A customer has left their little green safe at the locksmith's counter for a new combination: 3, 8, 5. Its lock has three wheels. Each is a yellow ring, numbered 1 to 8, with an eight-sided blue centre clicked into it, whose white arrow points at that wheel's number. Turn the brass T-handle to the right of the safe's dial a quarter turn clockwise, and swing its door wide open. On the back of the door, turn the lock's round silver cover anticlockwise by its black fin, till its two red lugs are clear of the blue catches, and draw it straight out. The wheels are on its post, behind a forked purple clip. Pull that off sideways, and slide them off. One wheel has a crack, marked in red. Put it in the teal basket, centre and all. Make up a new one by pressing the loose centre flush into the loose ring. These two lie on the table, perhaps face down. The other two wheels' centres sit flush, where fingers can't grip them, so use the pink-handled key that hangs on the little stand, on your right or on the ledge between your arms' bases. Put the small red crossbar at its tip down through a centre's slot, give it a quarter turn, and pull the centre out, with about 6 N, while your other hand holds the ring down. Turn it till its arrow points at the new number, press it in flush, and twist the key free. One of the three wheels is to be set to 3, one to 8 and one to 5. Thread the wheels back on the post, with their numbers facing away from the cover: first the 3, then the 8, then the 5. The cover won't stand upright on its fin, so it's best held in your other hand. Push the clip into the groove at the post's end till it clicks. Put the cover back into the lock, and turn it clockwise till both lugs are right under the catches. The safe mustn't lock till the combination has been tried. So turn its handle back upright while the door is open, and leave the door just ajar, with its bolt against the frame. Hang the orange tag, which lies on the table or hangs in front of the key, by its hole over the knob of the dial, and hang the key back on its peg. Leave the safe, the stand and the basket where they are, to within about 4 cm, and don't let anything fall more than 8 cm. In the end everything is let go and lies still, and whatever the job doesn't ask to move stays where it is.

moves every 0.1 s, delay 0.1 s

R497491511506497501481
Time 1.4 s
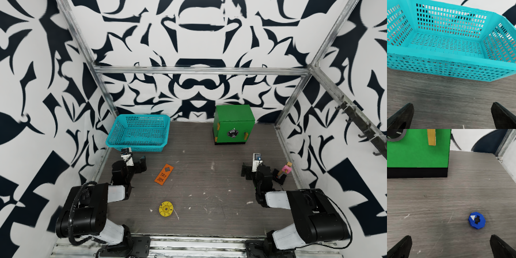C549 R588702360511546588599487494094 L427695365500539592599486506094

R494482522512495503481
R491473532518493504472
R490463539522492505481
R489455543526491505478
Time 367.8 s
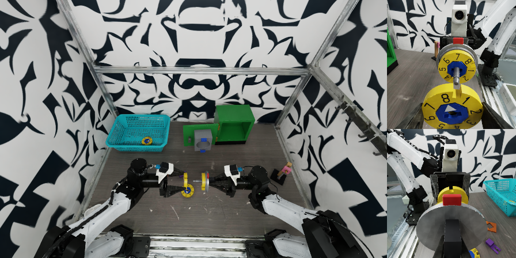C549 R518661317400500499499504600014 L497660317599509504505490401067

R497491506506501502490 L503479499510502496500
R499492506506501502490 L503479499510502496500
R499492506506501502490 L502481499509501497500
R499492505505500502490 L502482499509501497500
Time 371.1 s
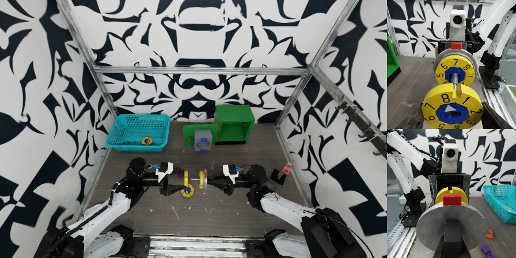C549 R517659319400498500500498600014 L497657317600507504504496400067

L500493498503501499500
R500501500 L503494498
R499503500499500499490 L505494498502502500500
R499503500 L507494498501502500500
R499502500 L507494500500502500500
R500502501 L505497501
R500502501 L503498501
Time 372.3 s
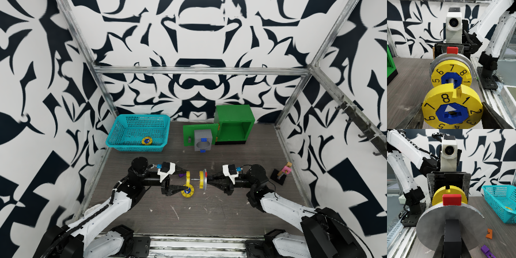C549 R517659319400498500500498600014 L499656316600507502502497400067

L501497501
L501498501
hold
hold
hold
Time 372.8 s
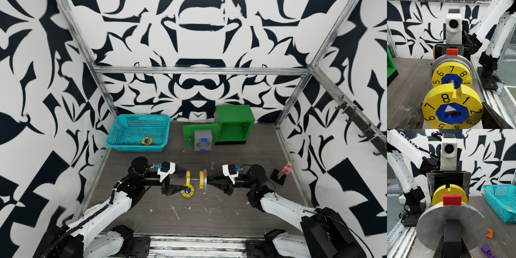C549 R517659319400499500500498600014 L499655316600507502502497400067

hold
hold
hold
hold
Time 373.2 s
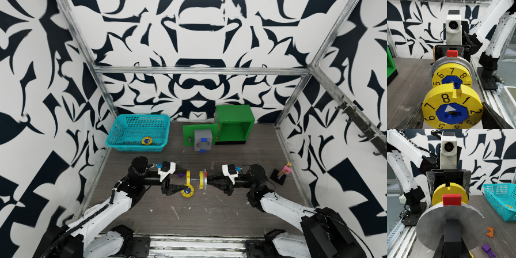C549 R517660319400499500500499600014 L500655317600507502502496400067

hold
L501500500
L503501500
L504501501500501500500
L504500501
L503499501
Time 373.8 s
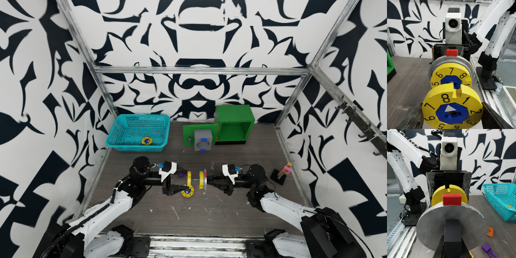C549 R517660319400499500500499600014 L501656317600508501501494400067

L501497500
L500497501
L500497501
L500497501
L500497501
L500497501
L500497501
L500498501
L500498501
L500498500
L500497500
L500497500
L500497500
L500497500
L500497500
L500498500
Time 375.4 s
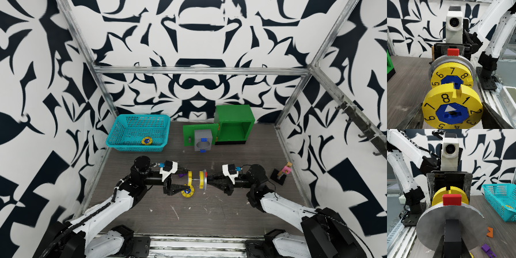C549 R517660319400499500500499600014 L501656317600507501501495400067

hold
hold
hold
hold
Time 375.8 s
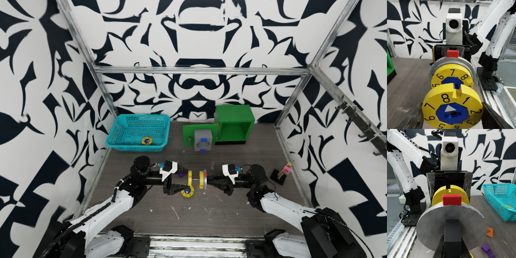C549 R517660319400499500500499600014 L501655317600507501501496400067

hold
L501502500
L502503500499500501500
L502503500
L501504500
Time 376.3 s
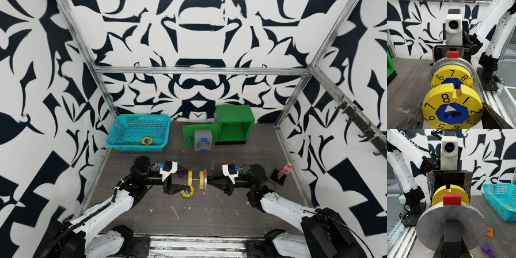C549 R517660319400499500500499600014 L501655317600507501501496400067

L501503500
L501503500
L500503500
L500503500
L500503500
L500503500
L500503500
L500503500
L500502500
hold
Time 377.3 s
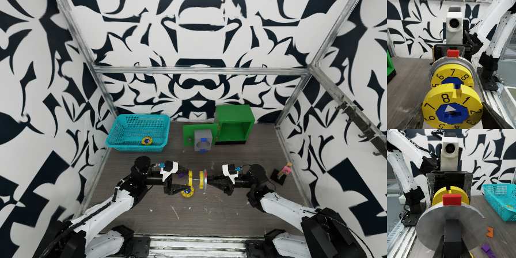C549 R517660319400499500500499600014 L502656317600507501501495400067

hold
hold
hold
L501500500
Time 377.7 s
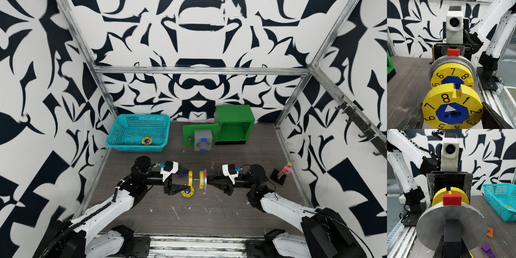C549 R517660319400499500500499600014 L502656317600508501501495400067

L503500500
L504500500500501500500
L505500500
L505501500
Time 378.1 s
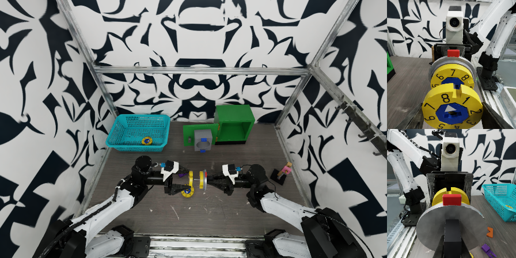C549 R517660319400499500500499600014 L502656317600508500501495400067

L505500500500501500500
L505500500
L505500500500502500500
L503500500
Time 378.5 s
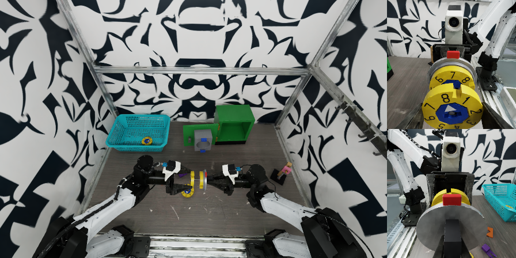C549 R517660319400499500500499600014 L504656317600508499499494400067

hold
hold
hold
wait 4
L503500499
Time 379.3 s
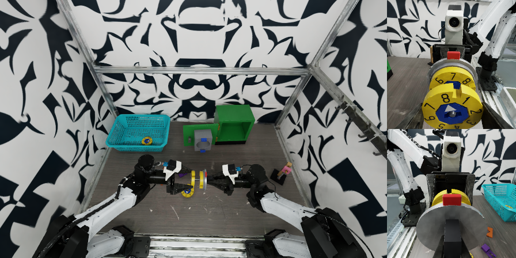C549 R517660319400499500500499600014 L504656317600508498499494400067

L506501499501500499500
L506501499
L507501500501500498500
L507501501501499498500
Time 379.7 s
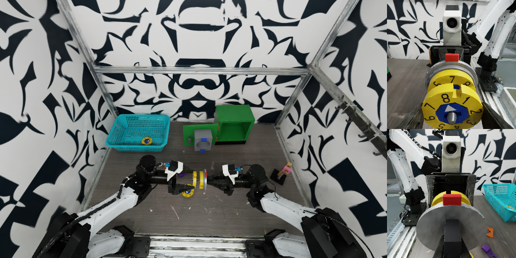C549 R517660319400499500500499600014 L506656317600507497497496400067

L505501501
L505501501501499498500
L505502501
L505502501501498498500
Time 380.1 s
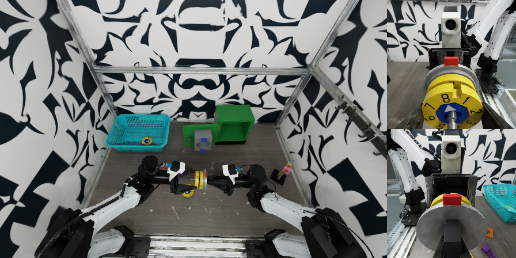C549 R517659319400499500500498600014 L509656317600505496496498400067

L505502501501498498500
L506502501501498497500
L505503500
R499501499 L504503498
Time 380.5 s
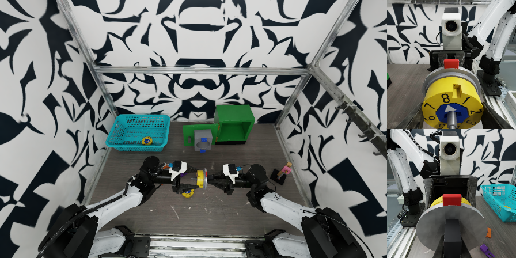C549 R518659320400499502502498600014 L510656318600503497497500400067

R498501497 L503503497
R498501497 L502503496
R498502497 L502503496
R498502497 L502504496
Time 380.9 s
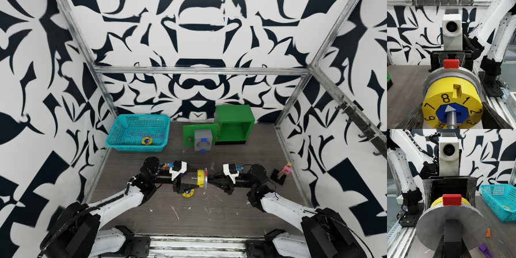C549 R518659320400499502502498600014 L510656318600503498498500400067

R498502497 L502504496
R498502497 L502504496
R498502497 L502504496
R498502497 L502504496
R498502497 L502504496
R498502497 L501502498
R498502497 L501500499
R498502497 L501500499499500500523
R498502497 L501500499499500500523
R499502497 L500500500499500500515
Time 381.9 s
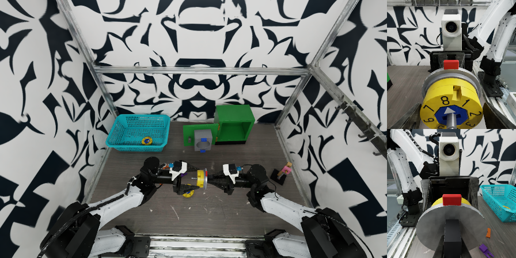C549 R517659319400499501501498600014 L511656317600502497497500400089

hold
hold
hold
hold
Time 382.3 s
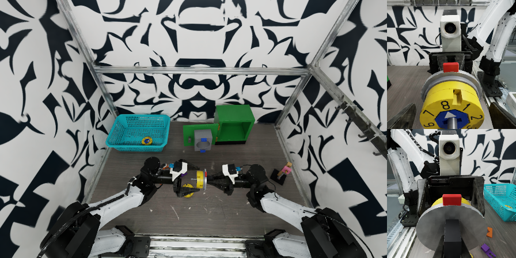C549 R517660319400499501501499600014 L511656317600502497497500400089

hold
L486499501
L474498500
R509501501 L465500500
R519501500 L464504495
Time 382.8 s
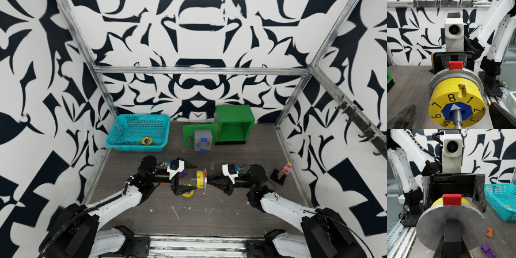C549 R517660319400499500500499600014 L505653320600501499499501400089

R532500502500505501490 L474520493496501513500
R540497503501509501490 L484531494493499525500
R551492505503518502490 L492540496492497535500
R559490510503526502490 L495550498491495542500
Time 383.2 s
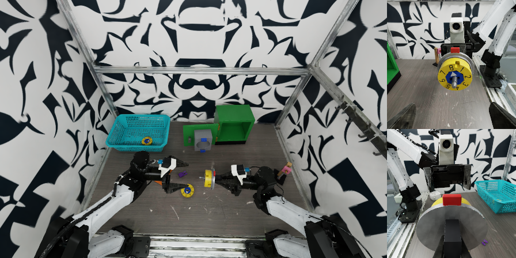C549 R530660321401499512512498599014 L500654322599513501501501400089

R565492513501532501490 L495565497488493549500
R566495516498534501490 L493573496487493552500
R566498518495535502490 L488573497488492552500
R567502519493536504490 L485567499490492552500
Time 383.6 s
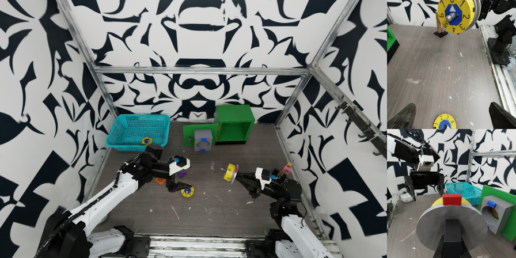C549 R553655325412495548548489587014 L503668323585553503507495400089

R568504520492536505490 L484560501492492551500
R570503521493537505490 L483556502493492551500
R571501521495537506490 L481554502493491550500
R573500521496538506490 L479551502493490550500
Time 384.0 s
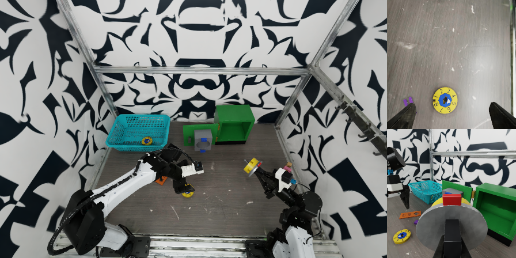C549 R576655329437495578578491562014 L505683325552585503514495401089

R550500515497527505490 L478548502493490550500
R528500510498516504490 L477545502494490550500
R511499506498507503490 L475531498495492538500
R506498504499504502490 L473517494497494526500
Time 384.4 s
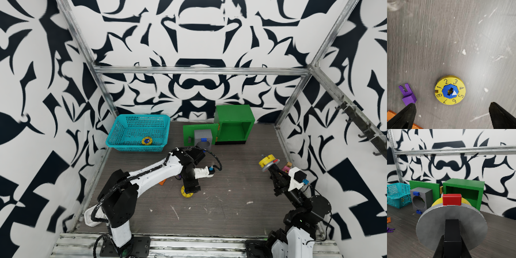C549 R588655332455495589590495544014 L507697329514599501522498402089

R505498503500503502490 L472503491498496516500
R505496503 L479498493498498510500
R504496502 L484498494498499507500
R504496502 L487498495499499506500
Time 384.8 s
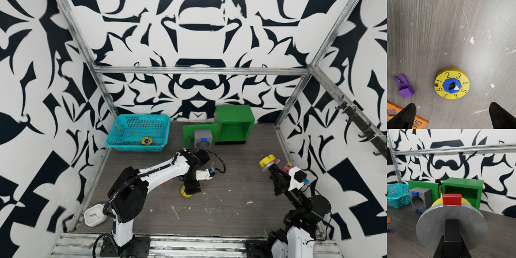C549 R588656332456495590590497544014 L503699328505600501525500403089

R504496502 L488498494499499505500
R504496502 L488498494498499505500
R504496502 L488498494498499505500
R504496502 L488498494498500505500
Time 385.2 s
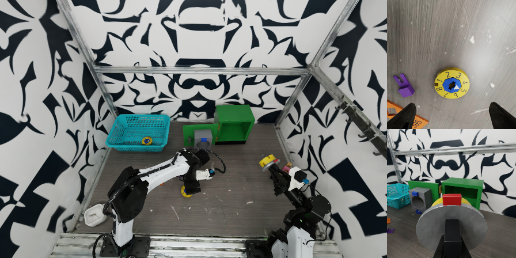C549 R588656332456495590590497544014 L503699328505600501525500403089

R504496502 L488498494498500505500
R503497502 L488498495498500505500
R503497502 L488498494498500505500
R503497502 L488498494498500505500
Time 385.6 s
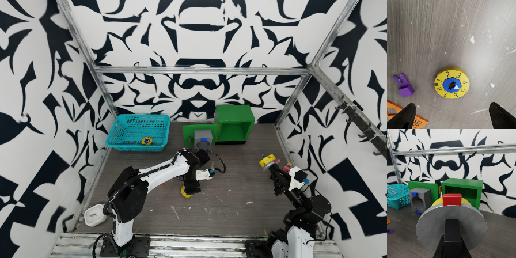C549 R588655332456495590590497544014 L503699328505600501525500403089

R503497501 L488498494498500505500
R503497501 L488498494498500505500
R503497501 L488498494499500505500
R502497501 L490498495499500505500
R502497501 L492498497499500503500
R502497501 L494498497
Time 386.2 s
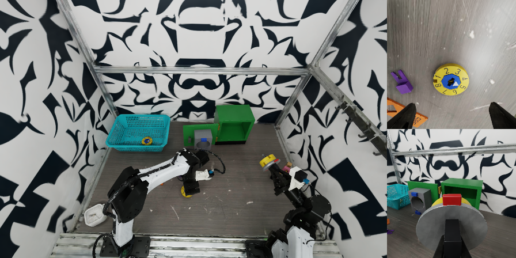C549 R588655332456495590590497544014 L501699327502600500525499403089

R503497501 L495498498
R503497501 L496498498
R502497501 L496498498
R501497501 L496498498
R502497501 L496498498
R502497501 L497498498
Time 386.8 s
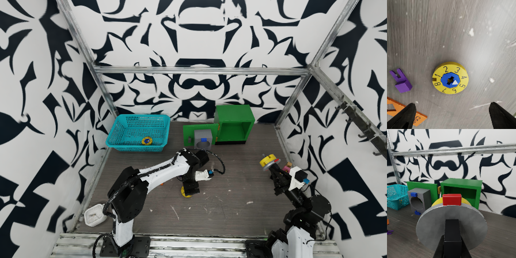C549 R589655333457495590590497543014 L501699327501600499525499403089

R502497501 L497498499
R501497501 L498498499
R502497501 L499498500
R502497501 L499498500
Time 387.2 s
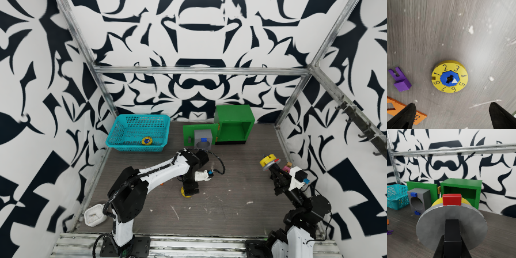C549 R589655333457495590590497543014 L500699326500600499525499403089

R501497501 L499498500
R501497501 L499510501
R501497501 L499521502
R501497501 L499521501
R501497500 L498526502
R501497500 L499527503
R501497500 L499529503
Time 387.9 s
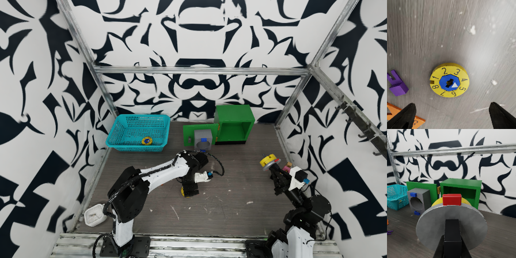C549 R589655333457495590590497543014 L500703326502600500525500403089

R501498501 L499529502
R501498501 L499527502
R501498501 L498524501
R501497500 L498520501
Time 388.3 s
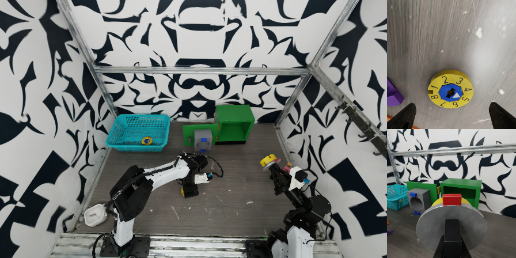C549 R589655333457495590590497543014 L500708327502600500526500403089

R501497500 L498520501
R501498500 L497521500
R501498501 L496522499
R501498501 L496523498
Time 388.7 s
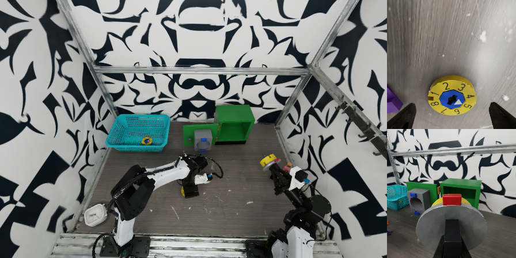C549 R589655333457495590590498543014 L501710327502600501526500403089

R501498500 L497519499
R501498500 L497516499
R501498500 L497514499
L496513498
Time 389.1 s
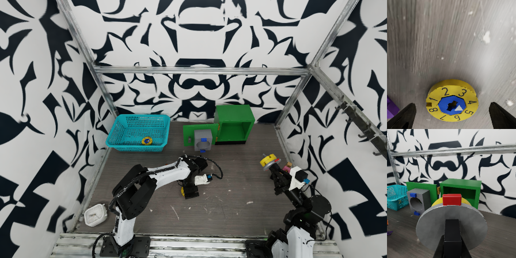C549 R589655333457495590591497542014 L501712327502600501526500403089

L496513498
L495513497
L495513497
L495513497
L496512498
L496512498
L496511498
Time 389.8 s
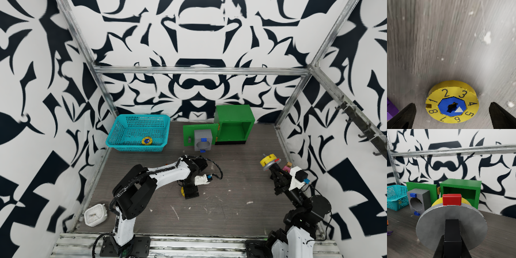C549 R589655333457494590591497542014 L501713327502600500526500403089

L496509498
L496509498
L497508499
L497508499
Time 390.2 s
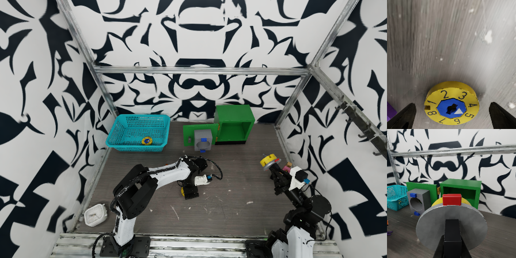C549 R589655333458494590591497542014 L501713327502600500526500403089

L497508499
L497508499
L497508499
L497508499
L497507499
L498504499
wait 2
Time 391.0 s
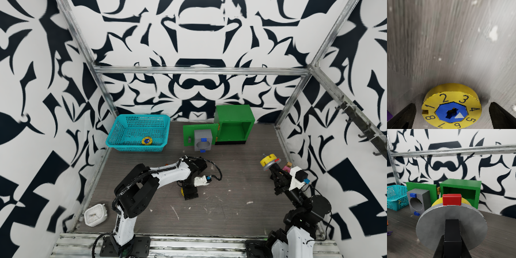C549 R589655333458494590591497542014 L500715327501600499526499403089

hold
L500500500500500500471
L500500500500500500471
L500500500500500500484
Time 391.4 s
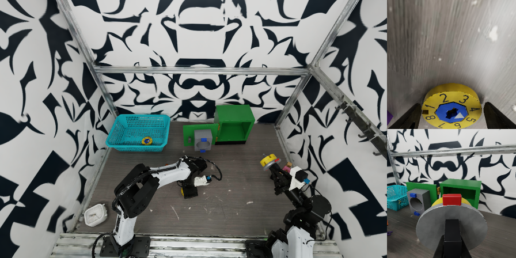C549 R589655333458494590591497542014 L500715327501600499526499403067

L500500500500500500494
L500500500500500500494
L500500500500500500494
L500486500500500500504
L500473499
L499459498502501493500
L500446498504502484500
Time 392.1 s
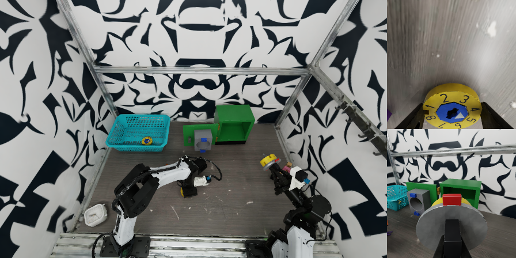C549 R589655333458494590591497542014 L499713326499600498525498403067

L498437496507503471500
L497436491507504462500
L500440488507506456500
L507441490508508452500
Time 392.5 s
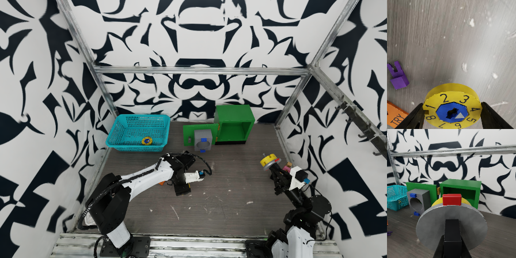C549 R589655333458494590591497542014 L492696324526596504526497403067

L512439491510510450500
L513436491511511448500
R480501496499490499490 L513432490512512447500
R460502491499480499490 L513429488513512446500
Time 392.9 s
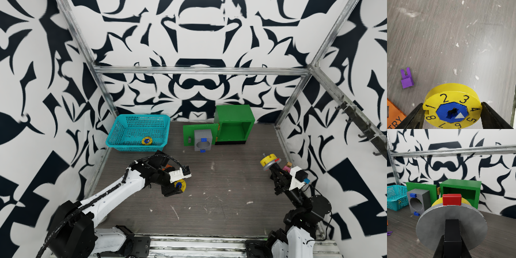C549 R589655333457494590590497543014 L489683322565576509523493403067

R443504487499472499490 L512426487514513446500
R437507484498468499490 L510423485515514446500
R437508483498468499490 L510425486515514448500
R438508482499468499490 L510429485515513451500
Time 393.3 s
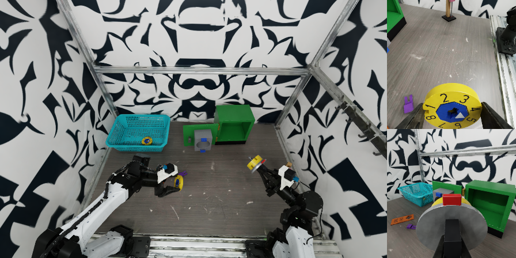C549 R569655329431495572572497569014 L489670320592537513517492402067

R440507483499469499490 L515440486513513464500
R442505484500469498490 L518447489512511477500
R442502483502470498490 L521455491512510485500
R442501483504470498490 L523467492509508491500
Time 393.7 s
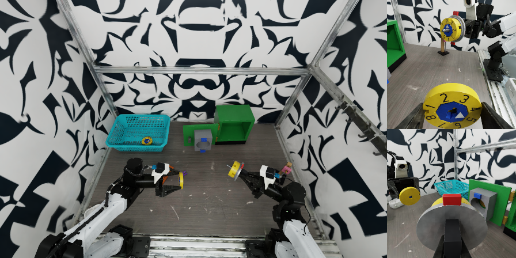C549 R548657325410497544544501590014 L493660318599512508509494401067

R443502482504470499490 L517477494507506494500
R444502482505470499490 L509481497506503495500
R449500484505473500490 L504481499506501496500
R454499485505476500490 L503483499506501496500
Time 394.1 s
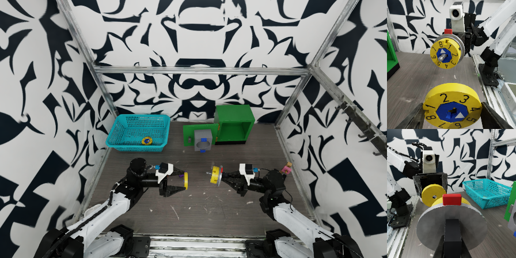C549 R528659322401499514514503599014 L497659317600509504505494400067

R465499488505485500490 L503484498505501497500
R473499491504492500490 L503485498506502497500
R486501493503497500490 L502485498505502497500
R494504498 L502485498505502497500
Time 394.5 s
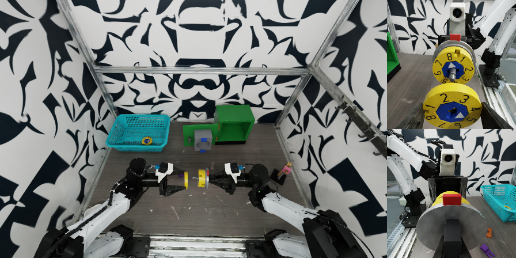C549 R518657319400498500500499600014 L497658317600509505505495400067

R499505500 L503485497505502497500
R500506500 L503485497505502497500
R500506500 L502485498506502497500
R500506499 L502485498506502497500
